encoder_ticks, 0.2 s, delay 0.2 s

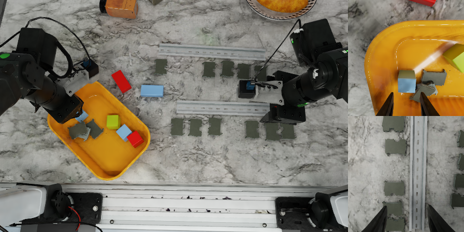R joints 15 81 53 -54 -22 -72, 228 -176 81, 1 39 -92, 100 -3 0, 54. L joints -4 79 50 -55 3 38, 233 281 64, 8 -5 -100, -67 -74 -2, 35. Camera 7 -6 712, 30 6 -95, 2 -100 -5
2217,2969,2646,1434,1792,1232,54,2008,2950,2614,1417,2081,2485,35

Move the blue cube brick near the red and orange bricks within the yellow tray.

2217,2969,2646,1434,1792,1232,54,2003,2976,2602,1444,2075,2481,35
